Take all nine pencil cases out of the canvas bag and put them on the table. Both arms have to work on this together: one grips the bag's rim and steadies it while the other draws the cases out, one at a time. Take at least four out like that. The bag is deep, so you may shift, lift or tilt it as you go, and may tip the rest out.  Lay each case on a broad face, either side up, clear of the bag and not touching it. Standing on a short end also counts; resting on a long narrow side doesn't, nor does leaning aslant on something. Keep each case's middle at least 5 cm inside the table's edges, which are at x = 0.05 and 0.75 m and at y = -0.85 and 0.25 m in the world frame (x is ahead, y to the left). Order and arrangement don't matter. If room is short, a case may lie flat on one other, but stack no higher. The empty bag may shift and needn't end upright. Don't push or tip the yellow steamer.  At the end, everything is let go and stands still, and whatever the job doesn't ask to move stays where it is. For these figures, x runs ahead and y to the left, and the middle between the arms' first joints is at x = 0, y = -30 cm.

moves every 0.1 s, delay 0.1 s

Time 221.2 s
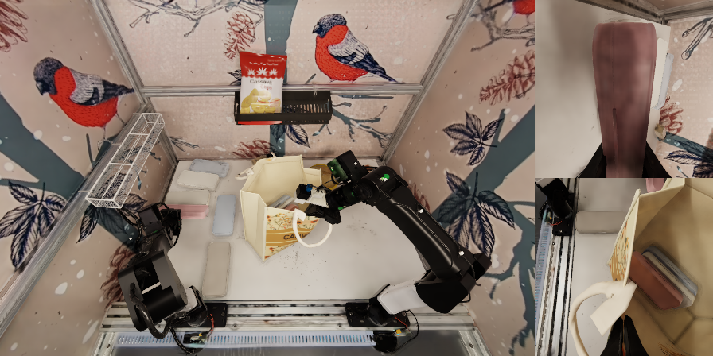C550 R528649336436577504503497600004 L407699369497562579502421562027

L487499506510501499500
L491495509510502501500
L493492511511503503500
L493494511510503503500
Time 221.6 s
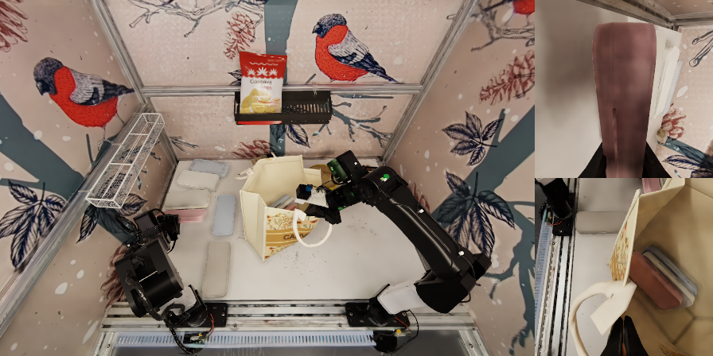C550 R528649336436577504503497600004 L404706367499562578496422562027

L493495510509502503500
L493492510509503504500
L494491510509502504500
L495493508508502504500
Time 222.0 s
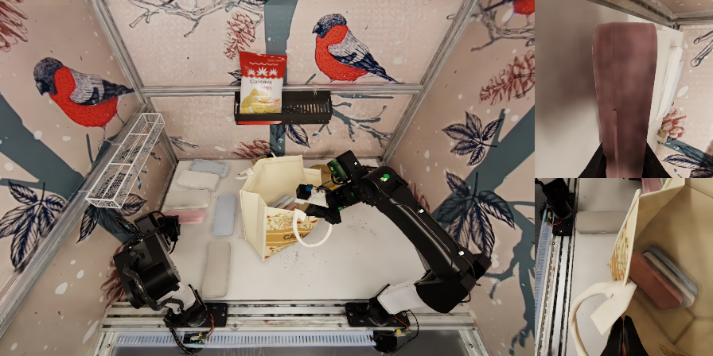C550 R528649336436577504503497600004 L403709368500560580496420560027

L496496507507502504500
L497498506506501503500
L497497505505501503500
L497497504504501502500
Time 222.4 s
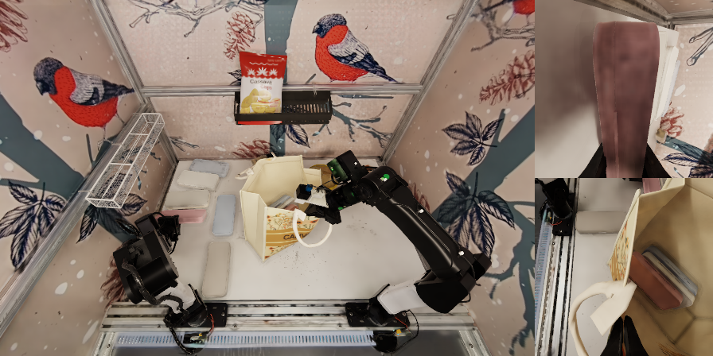C550 R528649336436577504503497600004 L403710369500557582498418557027

L498496503503500502500
L498496502
L498496502
L497496502
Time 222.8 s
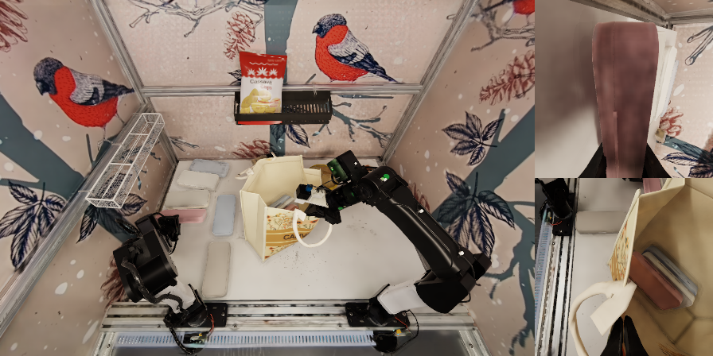C550 R528649336436577504503497600004 L403710369500557582499418557027

L498496502
L498496502
L498496502
L497496502
L497496502
L497496502
L498496502
L498496502
L498496502
L498496502
L498496502
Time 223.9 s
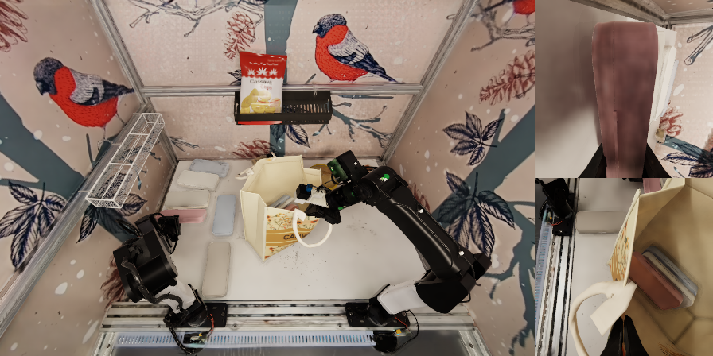C550 R528649336436577504503497600004 L403710369500556583499417556026

L498496502
L498496502
L498496502
L498496502
L498496502
L498496502
L498497502
L498497502
L499497501
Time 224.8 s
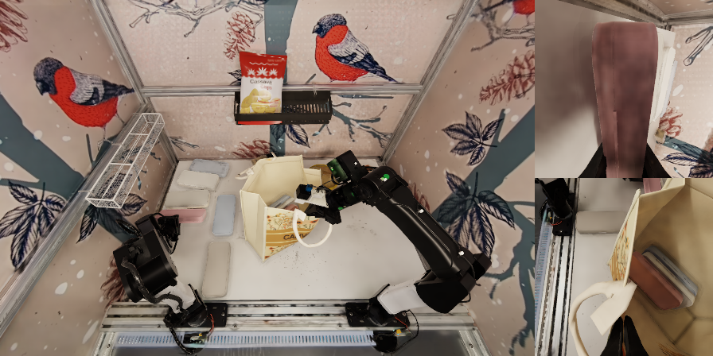C550 R528649336436577504503497600004 L402710369499556583499417556026

L499498501
L499498501
L499498501501501500540
L499498501501501500540
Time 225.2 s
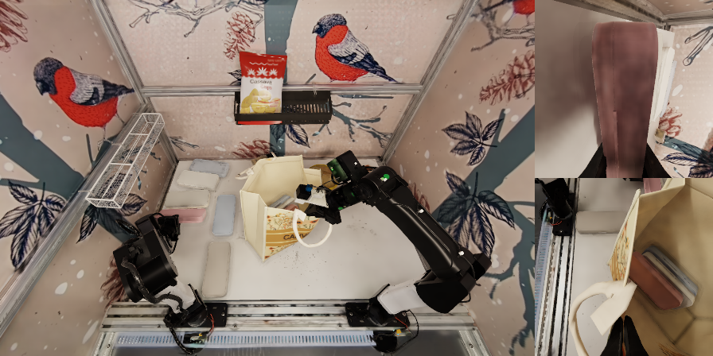C550 R528649336436577504503497600004 L402709370499555583500417555035

L500499501500501500522
hold
hold
hold
